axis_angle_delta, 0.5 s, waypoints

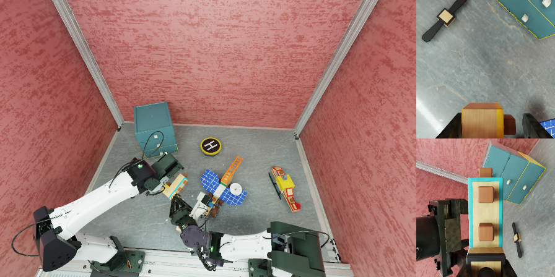R 181 81 217, 84 54 -5, 14 -32 -94, 30. L 266 171 204, 49 21 -84, 77 -57 31, 58. Camera -78 -48 896, 63 3 -77, 6 -100 1

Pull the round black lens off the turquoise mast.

right position: 0.1 0.0 0.1; rotation: 0.69 -0.12 -0.71 0.2; gripper: 0.0
left position: -2.1 -0.8 4.2; rotation: 0.01 0.18 -0.98 7.5; gripper: 6.2
